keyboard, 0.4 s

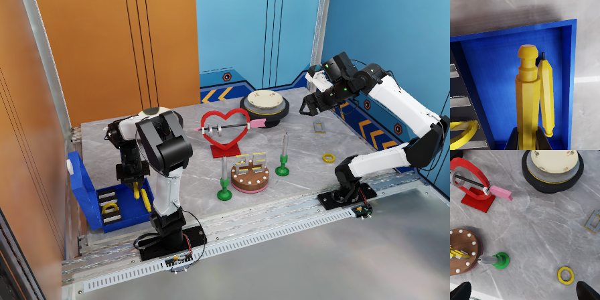R 294 654 1103, -39 72 57, 83 1 56, 94. L -291 854 920, -3 100 3, 97 2 25, 15. Camera 920, 0 60 80, 100 0 0

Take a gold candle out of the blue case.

L> d74 f10 w58 e26 x15
